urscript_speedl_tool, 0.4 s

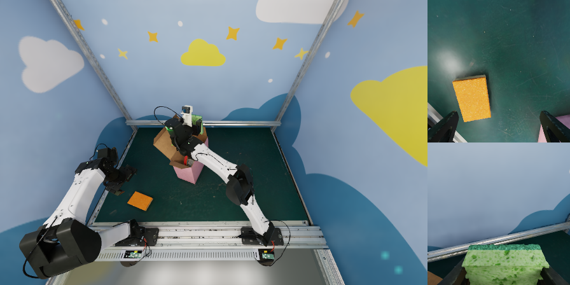R -91 465 536, 31 9 95, 95 -5 -30, 61. L -434 673 276, -5 98 18, 37 -15 92, 92. Camera 800, 1 78 63, 100 -2 0

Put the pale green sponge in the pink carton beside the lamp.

speedl(in_tool([0.002, -0.001, 0.000, 0.00, 0.00, -0.01]), a=5) # right
rq_move(89) # right
speedl(in_tool([0.027, -0.030, 0.019, 0.06, -0.05, -0.09]), a=5) # left
rq_move(0) # left
